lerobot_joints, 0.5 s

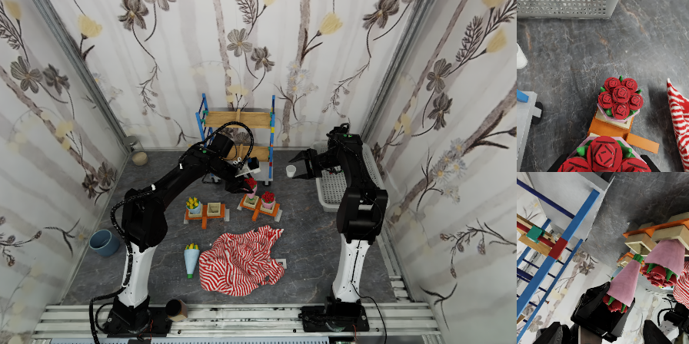R joints -5 123 117 -75 -55 64, 452 -204 204, 16 81 -57, -86 -17 -49, 54. L joints -28 127 118 -55 40 51, 407 -38 165, -2 -71 -70, -100 1 1, 49. Camera -123 -67 891, 63 0 -77, -1 -100 0
{"right_j1.pos": -5.4, "right_j2.pos": 122.7, "right_j3.pos": 116.6, "right_j4.pos": -75.1, "right_j5.pos": -54.7, "right_j6.pos": 64.3, "right_grip.pos": 56, "left_j1.pos": -28.3, "left_j2.pos": 127.4, "left_j3.pos": 118.4, "left_j4.pos": -54.6, "left_j5.pos": 40.4, "left_j6.pos": 50.8, "left_grip.pos": 52}

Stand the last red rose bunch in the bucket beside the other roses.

{"right_j1.pos": -5.4, "right_j2.pos": 122.7, "right_j3.pos": 116.6, "right_j4.pos": -75.1, "right_j5.pos": -54.8, "right_j6.pos": 64.3, "right_grip.pos": 57, "left_j1.pos": -28.4, "left_j2.pos": 128.4, "left_j3.pos": 115.2, "left_j4.pos": -49.1, "left_j5.pos": 39.6, "left_j6.pos": 50.2, "left_grip.pos": 40}
